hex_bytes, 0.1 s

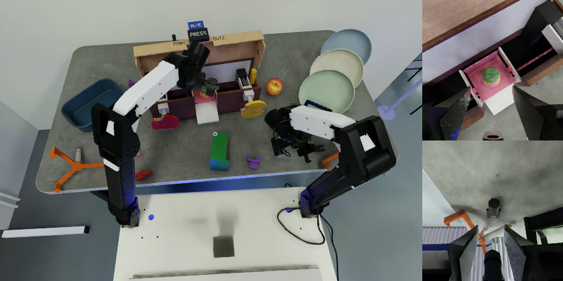R 357 760 385, 69 72 7, -9 -1 100, 32. L -44 659 572, 17 87 47, 94 0 -34, 59. Camera 819, -1 88 47, 100 1 0

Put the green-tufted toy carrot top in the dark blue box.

8008008008008008009D07FB801816800800800555
